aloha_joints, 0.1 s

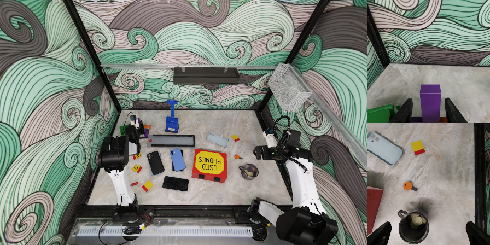R joints -20 64 58 -55 -11 -21, 266 -367 189, 52 2 -85, 6 -100 1, 93. L joints 7 117 49 58 1 1, 522 362 114, 98 9 -18, 9 -100 -1, 43. Camera -120 60 894, 64 0 -77, 0 -100 1
[0.123, 2.040, 0.852, 1.007, 0.020, 0.020, 0.46, -0.347, 1.123, 1.010, -0.953, -0.198, -0.363, 1.00]

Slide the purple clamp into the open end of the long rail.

[0.123, 2.041, 0.853, 1.007, 0.020, 0.020, 0.45, -0.347, 1.123, 1.010, -0.953, -0.198, -0.363, 1.00]
